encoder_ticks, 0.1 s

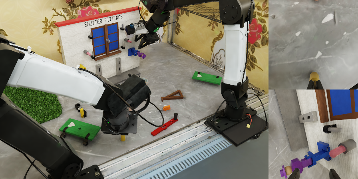R joints 13 103 87 -39 -11 -76, 444 -157 175, 49 32 -81, 86 -3 51, 40. L joints -81 66 28 -30 -21 -43, 102 93 51, 42 -27 -87, -53 -85 1, 6. Camera -355 291 545, 73 -39 -56, -47 -88 0
2197,3225,3037,1600,1925,1188,40,1132,2803,2366,1706,1808,1561,6

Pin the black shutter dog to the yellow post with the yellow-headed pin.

2187,3122,2930,1638,1830,1262,41,1142,2769,2429,1615,1820,1567,0
